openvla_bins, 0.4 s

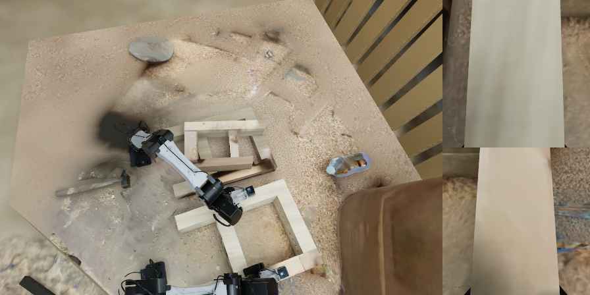R 164 458 915, 56 17 81, 33 85 -41, 53. L 67 223 1035, 51 21 84, 33 85 -41, 55. Camera 1106, 0 -44 -90

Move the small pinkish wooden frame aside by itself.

129 127 127 128 129 126 255 132 127 125 127 132 124 253
